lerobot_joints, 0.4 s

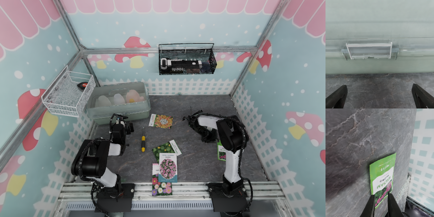R joints 23 118 73 -75 39 44, 276 -304 50, -13 -73 -67, -13 -65 75, 18. L joints -4 90 21 48 -11 -3, 388 319 92, 92 16 -36, 16 -99 -1, 96. Camera -123 55 881, 63 -1 -78, -1 -100 1
{"right_j1.pos": 22.8, "right_j2.pos": 118.0, "right_j3.pos": 72.7, "right_j4.pos": -74.9, "right_j5.pos": 38.7, "right_j6.pos": 44.0, "right_grip.pos": 19, "left_j1.pos": -3.7, "left_j2.pos": 89.8, "left_j3.pos": 21.0, "left_j4.pos": 47.8, "left_j5.pos": -11.4, "left_j6.pos": -3.5, "left_grip.pos": 100}

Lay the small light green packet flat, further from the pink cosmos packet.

{"right_j1.pos": 23.9, "right_j2.pos": 119.7, "right_j3.pos": 66.9, "right_j4.pos": -68.8, "right_j5.pos": 36.9, "right_j6.pos": 45.2, "right_grip.pos": 19, "left_j1.pos": -3.7, "left_j2.pos": 89.8, "left_j3.pos": 21.0, "left_j4.pos": 47.8, "left_j5.pos": -11.4, "left_j6.pos": -3.5, "left_grip.pos": 100}
